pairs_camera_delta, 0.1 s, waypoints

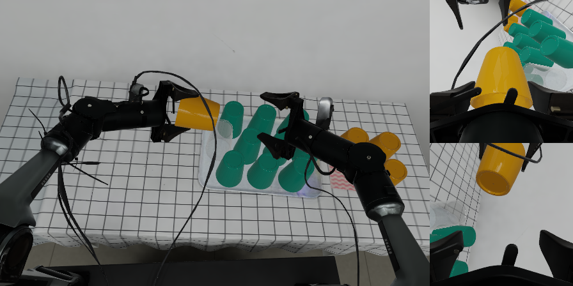R 114 -57 655, -69 -43 59, -2 -80 -61, 99. L -62 -75 677, 81 -13 58, -26 80 54, 81. Camera 838, 8 -45 -89

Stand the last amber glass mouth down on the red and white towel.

R: position x=-38 y=-8 z=-4 rotation rx=-1.0 ry=-6.0 rz=+3.0 grip=+1 | L: position x=+15 y=-7 z=-16 rotation rx=-2.7 ry=+7.9 rz=-2.7 grip=-41
